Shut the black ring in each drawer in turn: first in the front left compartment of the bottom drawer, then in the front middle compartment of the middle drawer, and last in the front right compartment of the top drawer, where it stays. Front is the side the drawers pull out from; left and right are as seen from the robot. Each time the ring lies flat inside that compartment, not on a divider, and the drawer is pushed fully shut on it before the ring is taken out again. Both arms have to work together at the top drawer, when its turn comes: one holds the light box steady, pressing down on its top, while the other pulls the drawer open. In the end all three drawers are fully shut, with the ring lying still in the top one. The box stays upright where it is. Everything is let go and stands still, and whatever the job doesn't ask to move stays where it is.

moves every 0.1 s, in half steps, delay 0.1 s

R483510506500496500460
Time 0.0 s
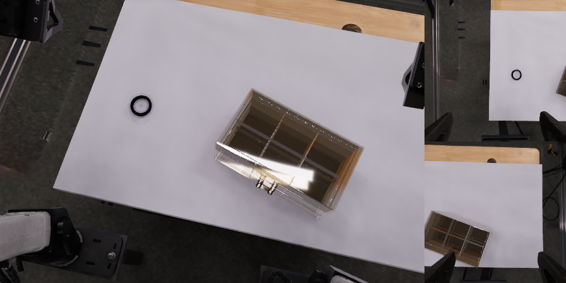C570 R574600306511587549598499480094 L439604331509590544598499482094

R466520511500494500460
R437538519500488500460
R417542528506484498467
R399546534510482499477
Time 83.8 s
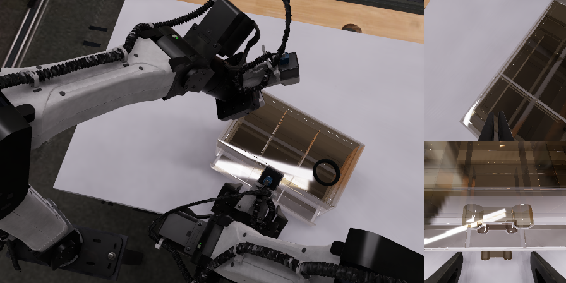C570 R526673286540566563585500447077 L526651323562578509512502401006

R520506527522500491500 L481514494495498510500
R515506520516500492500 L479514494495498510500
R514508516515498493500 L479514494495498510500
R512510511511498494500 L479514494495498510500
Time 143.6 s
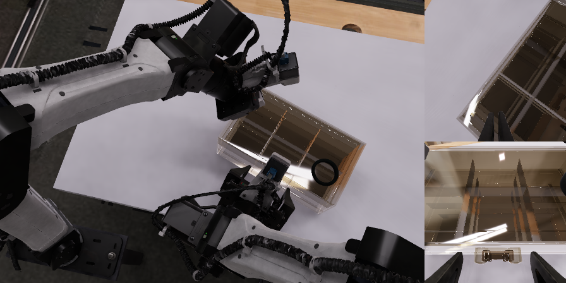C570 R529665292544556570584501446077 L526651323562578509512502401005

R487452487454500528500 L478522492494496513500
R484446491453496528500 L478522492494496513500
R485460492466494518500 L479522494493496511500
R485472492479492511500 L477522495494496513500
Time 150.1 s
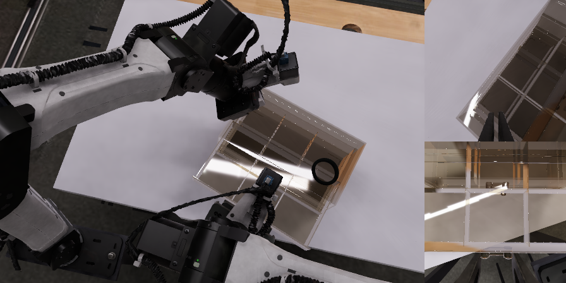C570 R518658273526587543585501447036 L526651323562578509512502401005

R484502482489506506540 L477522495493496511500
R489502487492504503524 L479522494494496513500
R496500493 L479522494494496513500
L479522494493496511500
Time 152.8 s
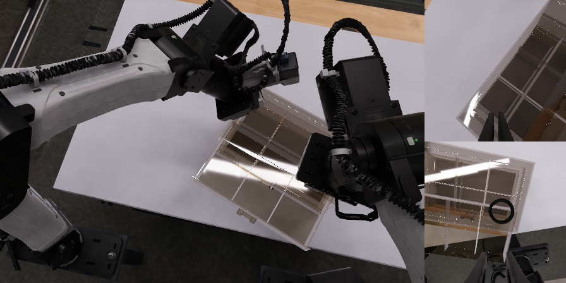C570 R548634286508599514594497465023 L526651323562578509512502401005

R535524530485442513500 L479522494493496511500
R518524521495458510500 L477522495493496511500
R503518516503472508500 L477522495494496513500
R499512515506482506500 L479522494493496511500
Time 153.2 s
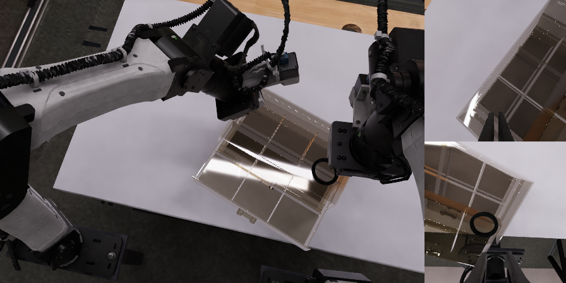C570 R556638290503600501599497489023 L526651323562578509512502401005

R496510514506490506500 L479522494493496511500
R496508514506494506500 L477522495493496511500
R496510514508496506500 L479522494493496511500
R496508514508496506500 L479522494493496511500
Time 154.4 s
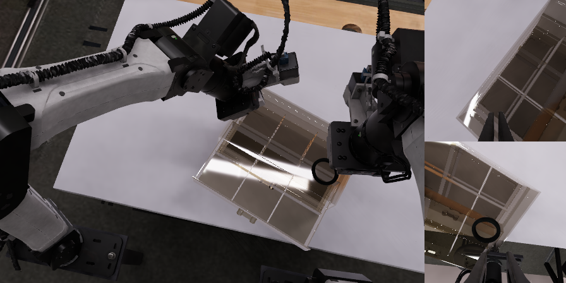C570 R555640291500600503600500493023 L526651323562578509512502401005

R504512499 L479522494493496511500
R507526502 L477522495493496511500
R507534502 L479522494494496513500
R506532506 L479522494494496513500
R503530509 L479522494493496511500
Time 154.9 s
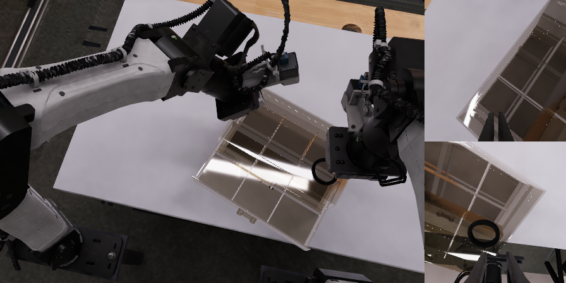C570 R556645290500600501600500493023 L526651323562578509512502401005

R503528509 L477522495493496511500
R503528508 L477522495494496513500
R503526508 L479522494494496513500
R503520508 L479522494493496511500
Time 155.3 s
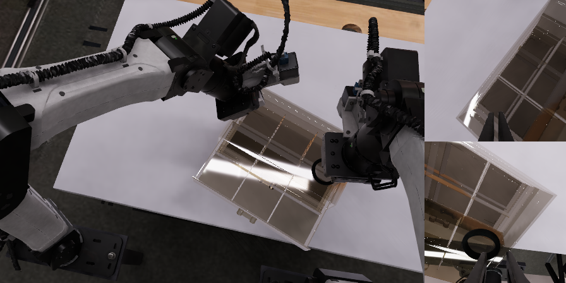C570 R556650290500600502600500493023 L526651323562578509512502401005

R503514509 L477522495493496511500
R503506508 L477522495494496513500
R502504506 L479524494494496513500
R503502503 L479522494493496511500
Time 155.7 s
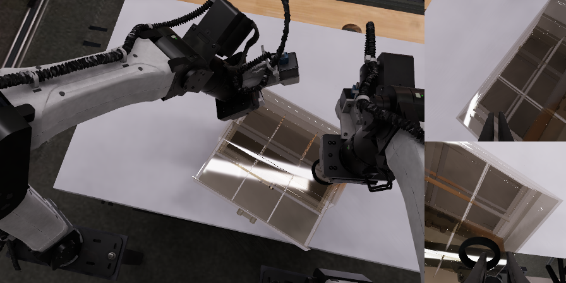C570 R556651291500600503600500493023 L526651323562578509512502401005

L477522495493496511500
L477522495494496513500
L479522494494496513500
L479522494493496511500
L477522495493496511500
R500504500 L477522495494496513500
R500508500 L479522494494496513500
R500508500 L479522494493496511500
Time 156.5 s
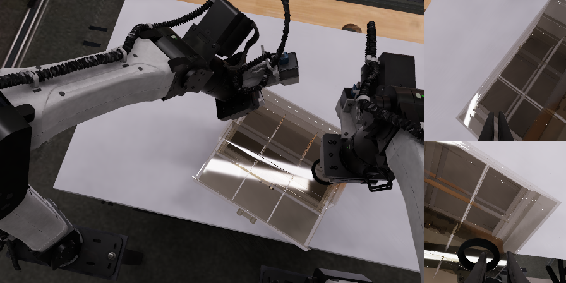C570 R556652291500600504600500493023 L526651323562578509512502401005

R500506500 L477522495493496511500
R501502502500500500477 L477522495494496513500
R500502500500500500477 L479522494494496513500
R500502500498500501493 L479522494493496511500
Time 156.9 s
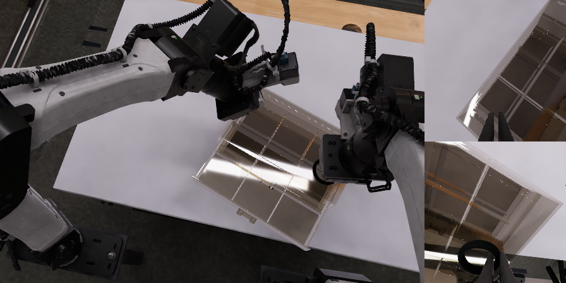C570 R556652292500600504600500493007 L526651323562578509512502401005

R500502500498500501494 L477522495493496511500
R499502498498500501494 L477524495494496513500
R500502500498500501494 L479522494494496513500
L479522494493496511500
L477522495493496511500
R500494500 L477522495494496513500
R499488498 L479522494494496513500
R500470500502500499495 L479522494493496511500
R501452502506500500495 L477522495493496511500
R500426500508500499495 L477522495494496513500
R498406494510500499495 L479522494494496513500
R480396466508500499495 L479522494493496511500
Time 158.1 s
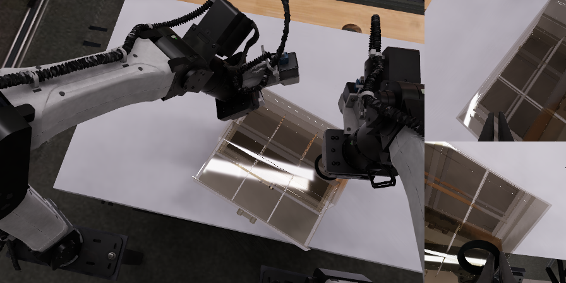C570 R556646294500600507600500493006 L526651323562578509512502401005

R463396439 L477522495493496511500
R441424406499502503495 L477522495494496513500
R427454387495504504495 L479522494494496513500
R427496383491508503495 L479522494493496511500
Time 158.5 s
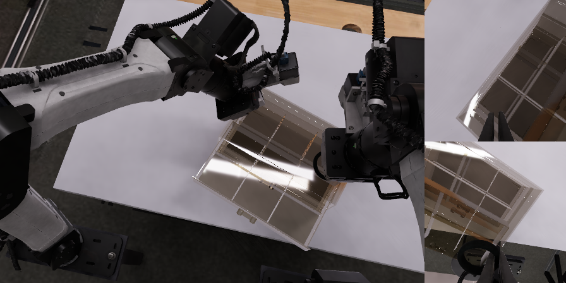C570 R548634287499599513600501498006 L526651323562578509512502401005

R434528383486512503495 L477522495493496511500
R460556412483516499495 L477522495493496511500
R484564446488520496495 L479524494494496513500
R501556477492520496495 L479522494494496513500
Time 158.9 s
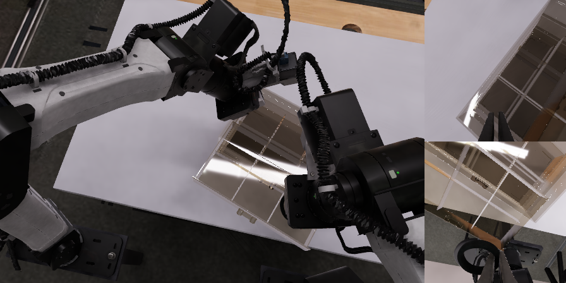C570 R539642271499600503600501499006 L526651323562578509512502401005

R501544497501514497495 L479522494493496511500
R497520509508508499495 L478522497493496511500
R497506511509506501495 L477522495493496511500
R497496509509504501495 L479522494494496513500
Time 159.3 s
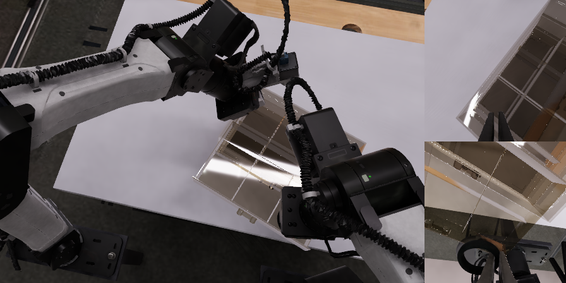C570 R539648270500600501600500495006 L526651323562578509512502401005

R500494506506504500495 L478522492494496513500
R501494504506504498495 L479522494493496511500
R501494502506504498495 L477522495493496511500
R501494502506504498495 L477524495494496513500
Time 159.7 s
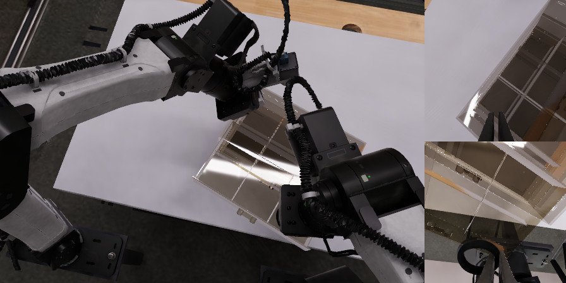C570 R539648271499600502600501494006 L526651323562578509512502401005

R501494502 L479522494493496511500
R503496503 L479522494493496511500
R503498503 L477522495494496513500
L479522494493496511500
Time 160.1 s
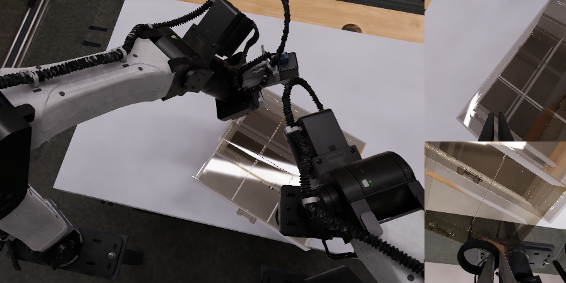C570 R539648271500600503600500492006 L526651323562578509512502401005

L479522494493496511500
L477522495493496511500
L479522494494496513500
L479522494494496513500
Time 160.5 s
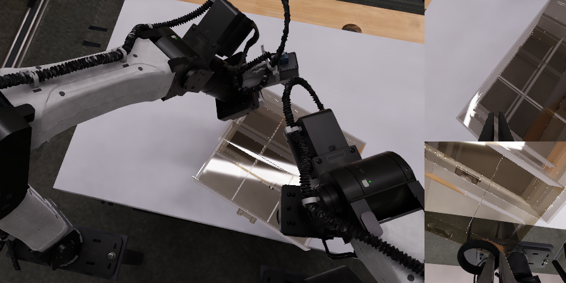C570 R539648271501600504600500492006 L526651323562578509512502401005

R509506501 L479522494493496511500
R520514502501496502495 L477522495493496511500
R523520501 L477522495494496513500
R523524499498492501495 L479522494494496513500
R512518498498490501495 L479522494494496513500
R504512501498490501495 L477522495493496511500
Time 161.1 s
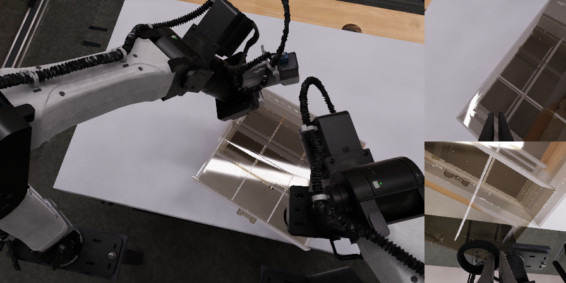C570 R543650271501600504600500492006 L526651323562578509512502401005

R500522500499492503495 L477522495493496511500
R499534498496494501495 L477522495494496513500
R499544496 L479524494494496513500
R498544501 L479522494493496511500
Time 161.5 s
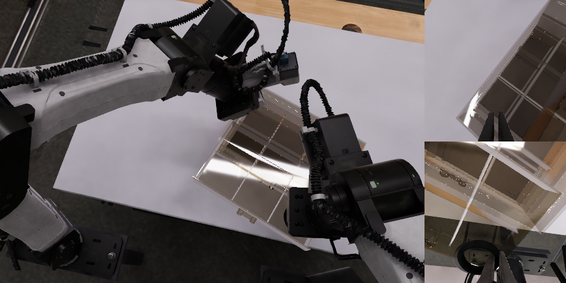C570 R543653271501600504600499494006 L526651323562578509512502401005

R497534503 L477522495493496511500
R497522503 L477522495494496513500
R498514501 L479522494494496513500
R499514498 L479522494493496511500
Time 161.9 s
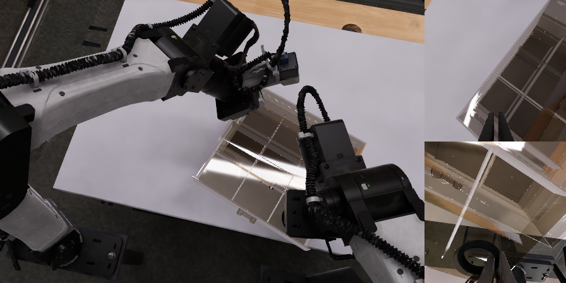C570 R543656272501600505600500494006 L526651323562578509512502401005

R501514496 L477522495493496511500
R500514494 L477522495494496513500
R496516495 L479522494494496513500
R493518498 L479522494493496511500
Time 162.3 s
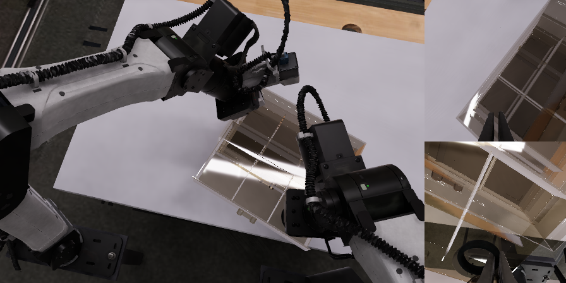C570 R542657272501600505600500494006 L526651323562578509512502401005

R491518499 L477522495493496511500
R489518499 L477522495494496513500
R493516498 L479524494494496513500
R496514495 L479522494493496511500
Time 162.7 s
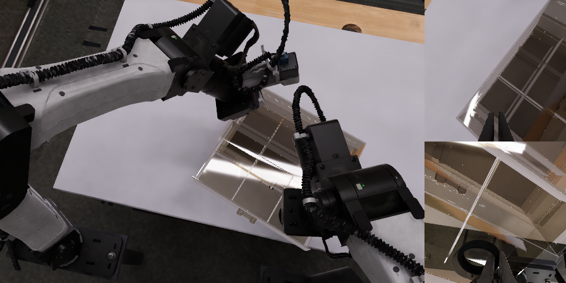C570 R541658273500600506600500496006 L526651323562578509512502401005

R498512494 L477522495493496511500
R500512494 L477522495493496511500
R500512494 L479522494494496513500
R499512492 L479522494494496513500
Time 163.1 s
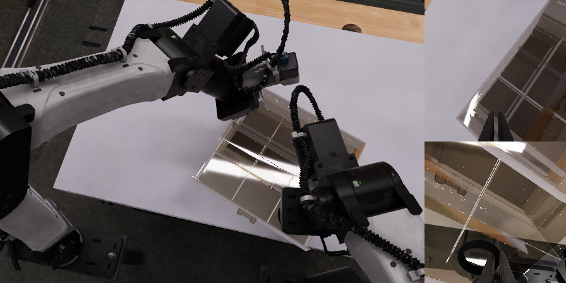C570 R541658273500600505600500495006 L526651323562578509512502401005

R500510494 L479522494493496511500
R499504496 L477522495493496511500
L477522495494496513500
L479522494494496513500
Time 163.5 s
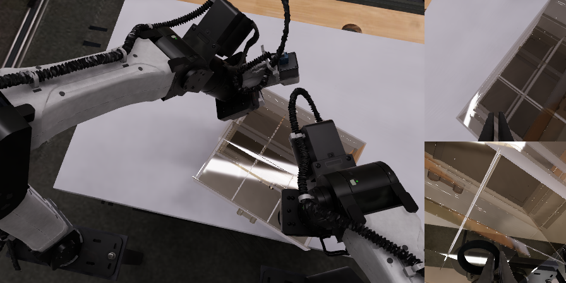C570 R542659272501600503600499495006 L526651323562578509512502401005

L479522494493496511500
R499504498 L477522495493496511500
R499508498 L477522495494496513500
R499508498 L479522494494496513500
R498504501 L479522494493496511500
R499502503503500501514 L477522495493496511500
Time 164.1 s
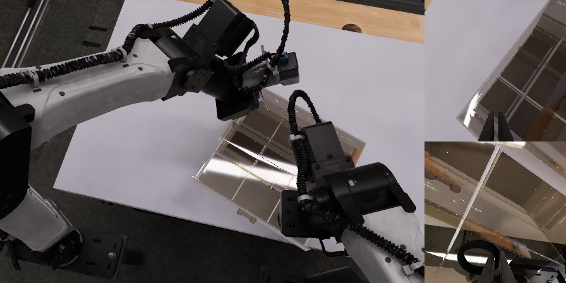C570 R542660272501600503600499495006 L526651323562578509512502401005

R499500503503500501507 L477522495494496513500
L479522494494496513500
L479522494494496513500
L477522495494496513500
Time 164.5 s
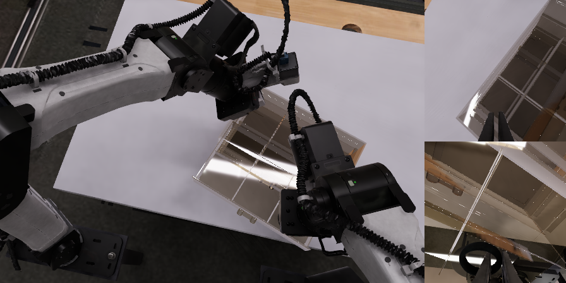C570 R541660273500600504600500495013 L526651323562578509512502401005

L478522497494496513500
L478522497494496513500
L477522495494496513500
L477522495494496513500
R500492500 L477522495494496513500
R500486500 L477522495494496513500
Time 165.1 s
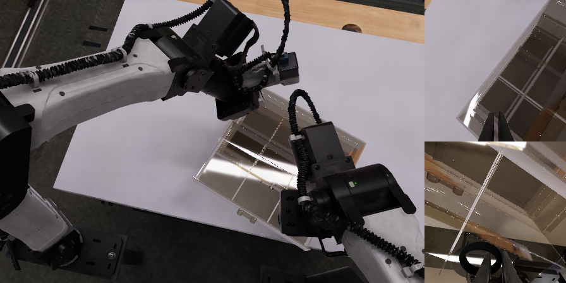C570 R541660273500600504600500495013 L526651323562578509512502401005

R500470500 L477522495494496513500
R500456500503500501500 L478522497494496513500
R501428502509506501500 L478522497494496513500
R499410498513510502500 L477522495494496513500
R477394495525532500500 L477522495494496513500
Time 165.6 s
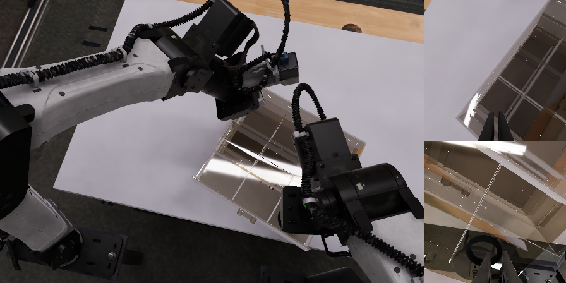C570 R541655274499600509600501494013 L526651323562578509512502401005

R454388490534550499500 L477522495494496513500
R420418493538568494540 L477522495494496513500
R406452504540590487540 L477522495494496513500
R417486515536594482540 L477522495494496513500
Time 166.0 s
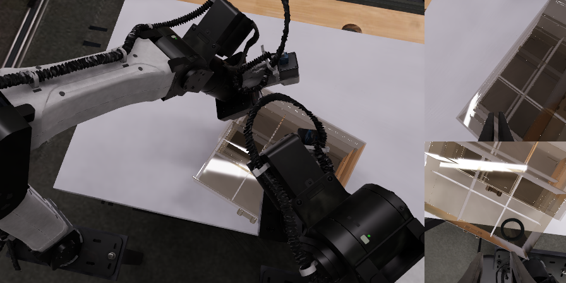C570 R526640272499596528598506483051 L526651323562578509512502401005

R420500527539594478526 L477522495494496513500
R442506530537572484516 L478522497493496511500
R470508529531552492500 L478522497494496513500
R485506524523532501500 L477522495494496513500
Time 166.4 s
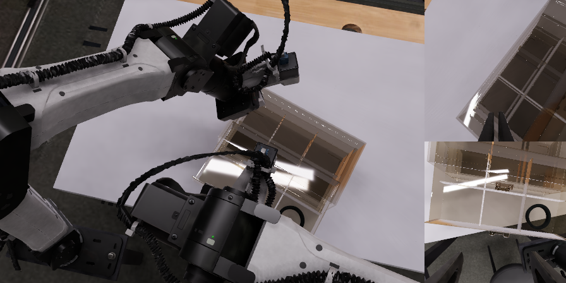C570 R515645273522592533588496453077 L526651323562578509512502401005

R482514516518518503500 L479522494493496511500
R479530507513510500500 L477522495494496513500
R483546499509506497500 L477522495494496513500
R497556499508504493500 L479522494494496513500
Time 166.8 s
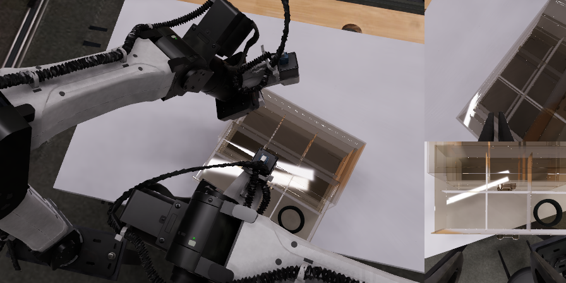C570 R512649273522591535584500446077 L526651323562578509512502401005

R508558504507502496500 L477522495493496511500
R513546508508502497500 L477522495494496513500
R513534513508500497500 L477522495494496513500
R506516513508500499500 L479522494494496513500
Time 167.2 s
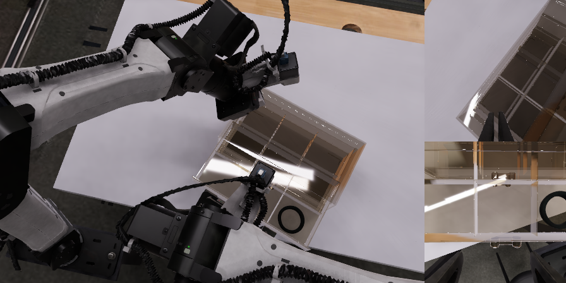C570 R514658272524591535584499446077 L526651323562578509512502401005

R504504513508500499500 L477522495494496513500
R504496513508500497500 L477522495494496513500
R506494513507500496500 L478522497494496513500
R508492512507500496500 L477522495494496513500
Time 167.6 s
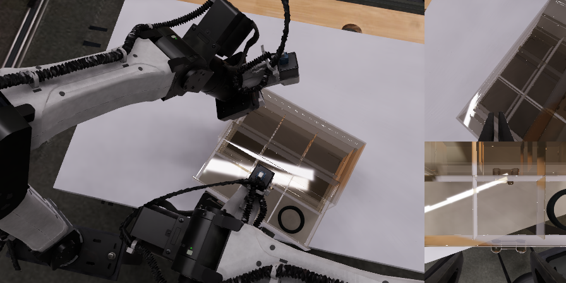C570 R514659272522591535584501446077 L526651323562578509512502401005

R508492512507500496500 L477522495494496513500
R508494510507500496500 L477522495494496513500
R506494506505500496500 L477522495494496513500
R505496503 L477522495494496513500
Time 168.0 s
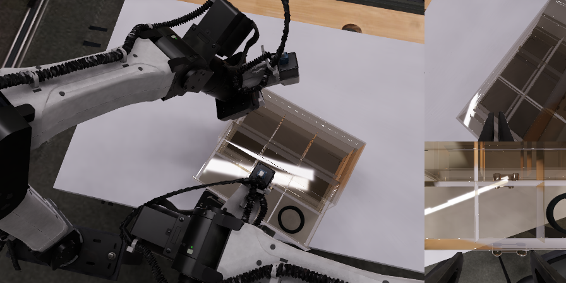C570 R514658273523590538584501446077 L526651323562578509512502401005

R504498501 L477522495494496513500
R504498499 L478522497494496513500
R503500497 L477522495494496513500
R503500497 L477522495494496513500
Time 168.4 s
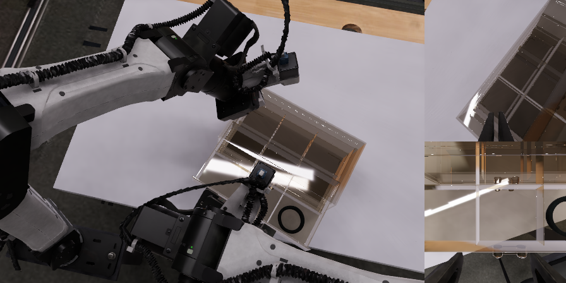C570 R514658274524589539584501446077 L526651323562578509512502401005

R503500497 L477522495493496511500
R503500497 L478522497494496513500
R503500497 L477522495494496513500
R503500497 L479522494493496511500
R503500497 L477522495494496513500
R503500497 L477522495494496513500
L477522495494496513500
L477522495494496513500
L477522495494496513500
L477522495494496513500
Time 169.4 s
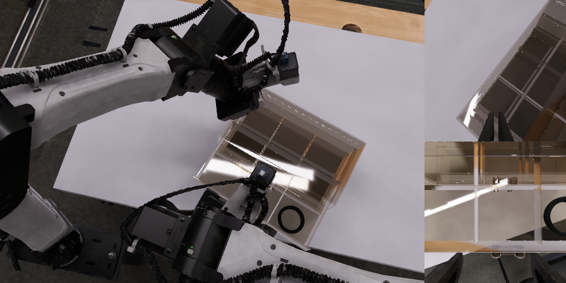C570 R515658274524589539584501446077 L526651323562578509512502401005

L477522495494496513500
R504500505 L477522495494496513500
R508500512 L477522495494496513500
R515500520 L477522495494496513500
R522502528 L477522495494496513500
R531504542499494498500 L477522495494496513500
R533504554503492497500 L477522495494496513500
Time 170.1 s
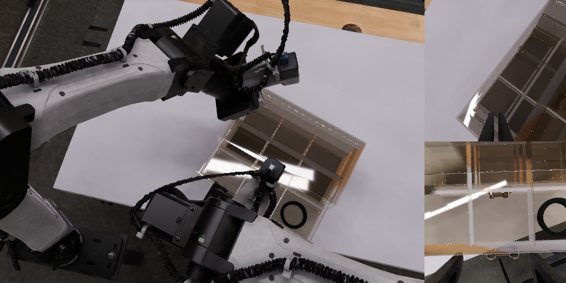C570 R520658277526589537582500442077 L526651323562578509512502401005

R530502564515490493500 L478522497494496513500
R527500569525488487500 L478522497494496513500
R520498565529488486500 L477522495494496513500
R515496563530490488500 L477522495494496513500
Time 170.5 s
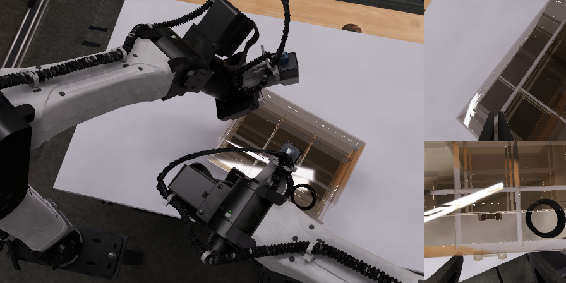C570 R527658283531586541582497443077 L526651323562578509512502401005

R506494555525492494500 L477522495494496513500
R501492548524492496500 L477522495494496513500
R496492537518494498500 L477522495494496513500
R491494530515494501500 L477522495494496513500
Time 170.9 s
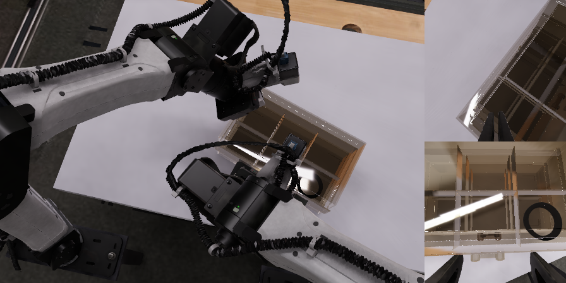C570 R530658288534581547583497445077 L526651323562578509512502401005

R491494528513496502500 L478522497494496513500
R492496528511496503500 L477522495494496513500
R493496530511496503500 L477522495493496511500
R493496530511496503500 L477522495494496513500
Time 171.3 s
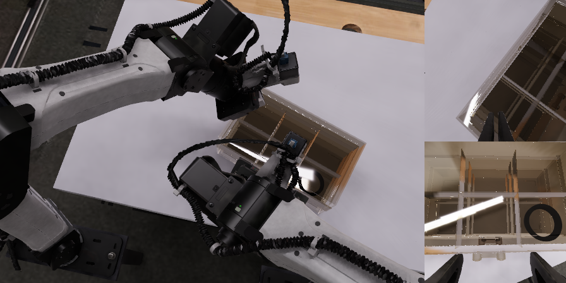C570 R530658289535580548584497445077 L526651323562578509512502401005

R492498528511496503500 L477522495494496513500
R489498525511496503500 L477522495494496513500
R489496523509496503500 L477522495494496513500
R488496521509498503500 L477522495494496513500
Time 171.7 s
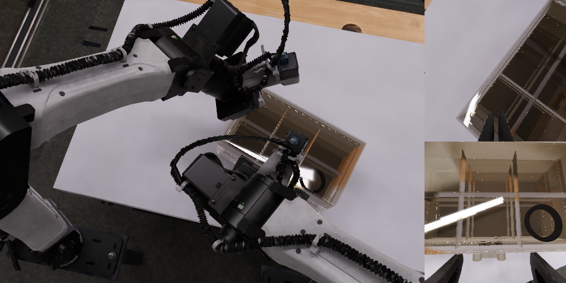C570 R530658290535580549584497445077 L526651323562578509512502401005

R488496521509498503500 L477522495494496513500
R488496521509498503500 L477522495494496513500
R489496518509498503500 L477522495494496513500
R492498513508498504500 L477522495494496513500
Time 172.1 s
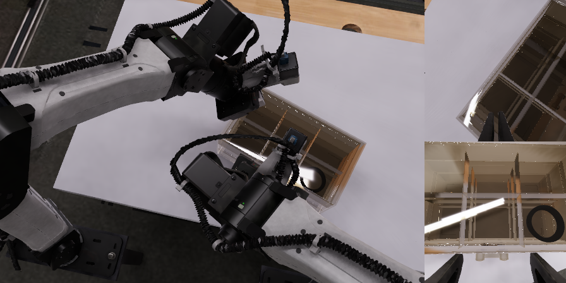C570 R530658291534579551584499446077 L526651323562578509512502401005

R494500508 L477522495494496513500
R497500505 L477522495494496513500
R499500504 L477522495494496513500
L477522495494496513500
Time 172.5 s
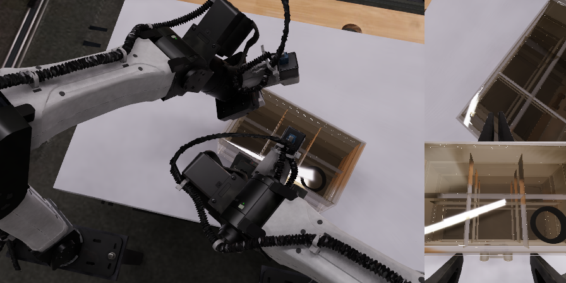C570 R529658292533579552585499447077 L526651323562578509512502401005

L477522495494496513500
L477522495494496513500
L477522495493496511500
L477522495493496511500
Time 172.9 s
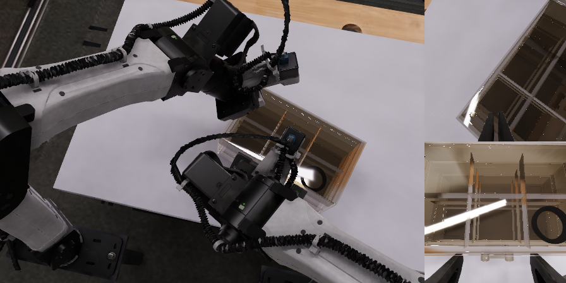C570 R529658292533578553585500447077 L526651323562578509512502401005

L477522495494496513500
L479522494494496513500
L477522495493496511500
L477522495493496511500
L477522495494496513500
L478522492493496511500
L479522494493496511500
L477522495494496513500
L479522494494496513500
R492496490 L479522494493496511500
R485494482 L477522495493496511500
R474488460 L477522495494496513500
R466486442 L479522494494496513500
R465484425492502496500 L479496494493496511500
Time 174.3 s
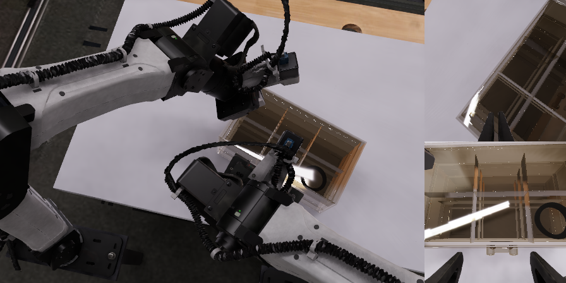C570 R525657290530576557585506448077 L526651323562578509512502401005

R475486420489504491500 L477468495493496511500
R497494435485506488500 L477446495494496513500
R516498454487508485500 L482426497496496508500
R525500468486508484500 L494426508
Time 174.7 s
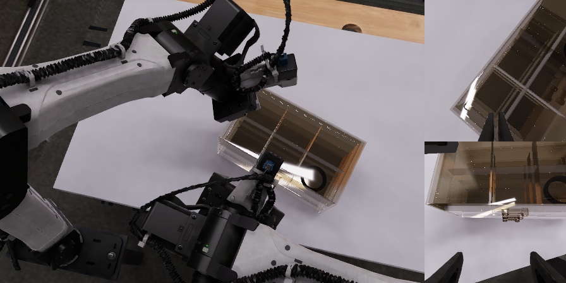C570 R519654283527577558585510448077 L522651319555584503513495401005

R523500473486504484500 L506428519510498492500
R519500475486502484500 L515430527515498487500
R517502475484500484500 L521430531518498484500
R518502477487498485500 L527430535521498482500
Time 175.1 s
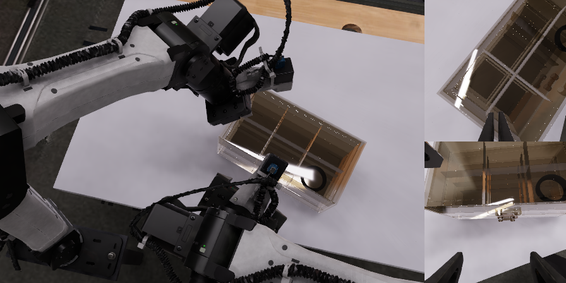C570 R519654283530576557583508445077 L519651317550586499513491401005

R516504478487498487500 L529428537521498480500
R515504482489498491500 L526434534520498483500
R513502487491500492500 L518448523516498484500
R508502493494500496500 L512462517513498489500
